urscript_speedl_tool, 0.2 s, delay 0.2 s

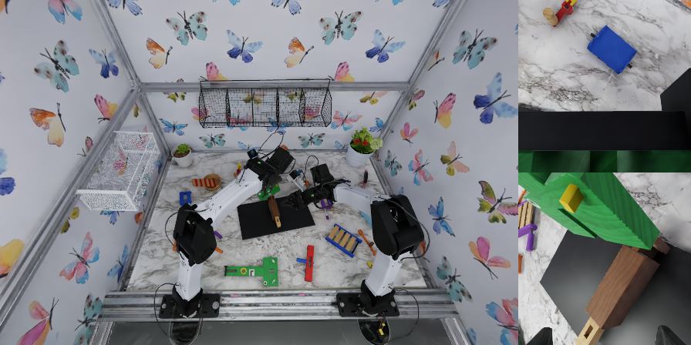R 116 782 476, -79 60 9, 52 59 62, 67. L 19 676 513, -6 80 59, 88 -24 41, 31. Camera 881, 0 78 63, 100 0 0

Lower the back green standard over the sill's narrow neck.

speedl(in_tool([-0.016, 0.096, -0.025, 0.29, 0.17, -0.02]), a=5) # right
rq_move(73) # right
speedl(in_tool([-0.032, 0.048, 0.000, 0.01, 0.16, 0.36]), a=5) # left
rq_move(255) # left
